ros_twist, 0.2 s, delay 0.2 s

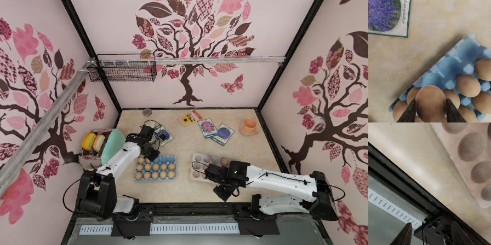R 67 -138 124, 0 0 -100, 70 -71 0, 49. L 281 219 109, 29 -14 -95, -68 -73 -9, 38. Camera -131 43 888, 64 0 -77, -1 -100 -1

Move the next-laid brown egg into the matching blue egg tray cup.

right_twist: {linear: {x: 0.000, y: 0.000, z: 0.000}, angular: {x: 0.00, y: 0.00, z: 0.00}}
right_gripper: {position: 0.049}
left_twist: {linear: {x: -0.001, y: -0.004, z: -0.042}, angular: {x: -0.05, y: 0.05, z: -0.04}}
left_gripper: {position: 0.033}
